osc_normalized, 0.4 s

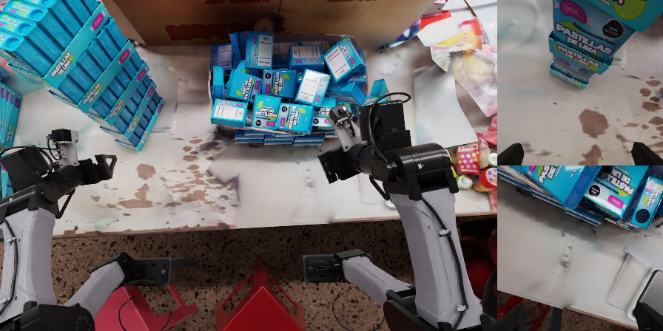R 272 -264 271, 42 5 -91, 38 -92 12, 92. L 304 382 170, 66 -12 -74, 5 -98 20, 92. Camera 61 -43 844, 31 0 -95, -2 -100 -1

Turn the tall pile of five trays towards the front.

[0.004, 0.285, -0.133, -0.110, -0.012, 0.285, -1.00, 0.104, 0.049, -0.301, 0.021, -0.304, -0.064, -1.00]
